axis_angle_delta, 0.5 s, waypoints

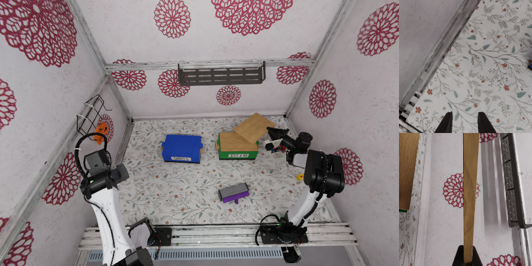R 477 -321 184, 79 62 -1, 2 -1 100, 6. L 208 422 228, 50 28 -82, 49 -87 1, 29. Camera -115 52 888, 64 1 -77, -2 -100 -3

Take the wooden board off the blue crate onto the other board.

right position: -0.2 0.2 -4.0; rotation: -0.01 -0.18 0.98 3.8; gripper: 0.0
left position: -0.1 -0.1 0.0; rotation: 0.99 -0.05 -0.15 0.1; gripper: 2.7
